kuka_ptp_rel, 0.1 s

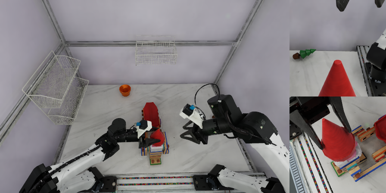R joints 37 60 86 -77 -25 -13, 135 -109 340, 19 68 -71, 88 -43 -18, 44. L joints -42 60 31 22 43 4, 158 -4 265, 6 -99 -9, -100 -6 1, 51. Camera -127 62 878, 65 -1 -76, -2 -100 0

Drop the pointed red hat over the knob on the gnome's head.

R: GRIP(44.4)
L: PTP_REL {A1 -0.10, A2 0.08, A3 -0.02, A4 0.12, A5 -0.10, A6 -0.01}
L: GRIP(46.7)
